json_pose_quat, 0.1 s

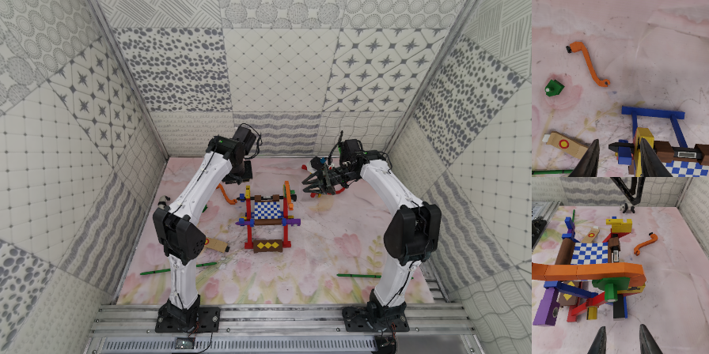R 377 -94 231, 1 86 -50, 100 0 3, 30. L 406 153 236, 36 3 -93, 13 -99 2, 38. Camera -118 57 881, 64 -1 -77, 0 -100 0
{"right": {"position": [0.377, -0.094, 0.231], "rotation": [0.345, -0.608, -0.618, -0.360], "gripper": 0.030}, "left": {"position": [0.406, 0.153, 0.236], "rotation": [0.002, -0.981, -0.064, -0.185], "gripper": 0.038}}

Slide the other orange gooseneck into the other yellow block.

{"right": {"position": [0.372, -0.092, 0.233], "rotation": [0.359, -0.602, -0.618, -0.357], "gripper": 0.031}, "left": {"position": [0.439, 0.176, 0.221], "rotation": [-0.002, -0.975, -0.114, -0.191], "gripper": 0.039}}
